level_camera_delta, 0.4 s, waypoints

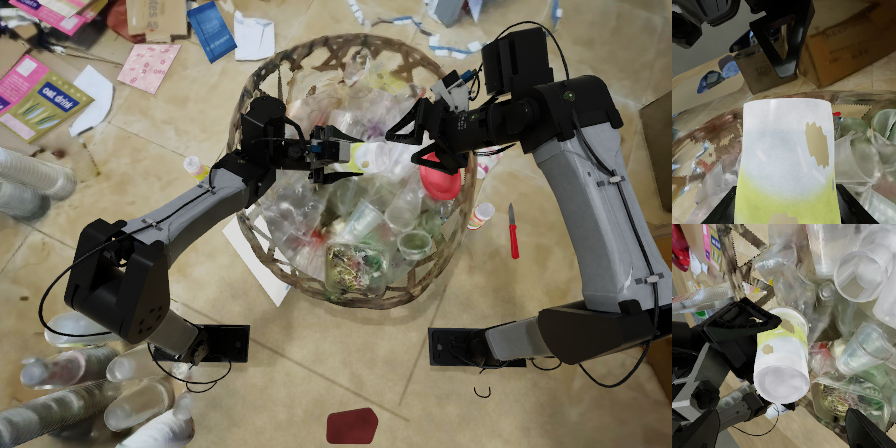R 115 493 264, -71 69 14, 67 72 -15, 79. L 37 563 277, 98 20 3, -4 35 -93, 58. Camera 964, -1 97 25, 100 1 0

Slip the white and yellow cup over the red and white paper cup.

R501499497501499500499 L501503501500500500498
